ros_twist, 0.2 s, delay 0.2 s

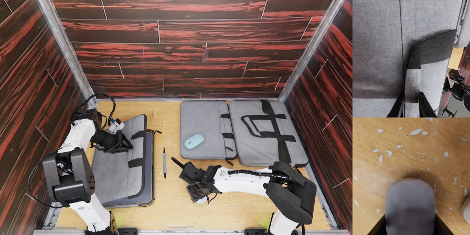R 177 -34 27, 21 9 -97, 47 -88 2, 57. L 319 264 151, 10 -64 -76, 5 -76 65, 18. Camera -124 50 905, 63 1 -78, 1 -100 -1

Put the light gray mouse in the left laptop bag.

right_twist: {linear: {x: 0.002, y: 0.000, z: 0.006}, angular: {x: 0.02, y: 0.01, z: -0.02}}
right_gripper: {position: 0.048}
left_twist: {linear: {x: 0.000, y: 0.000, z: 0.000}, angular: {x: 0.00, y: 0.00, z: 0.00}}
left_gripper: {position: 0.000}
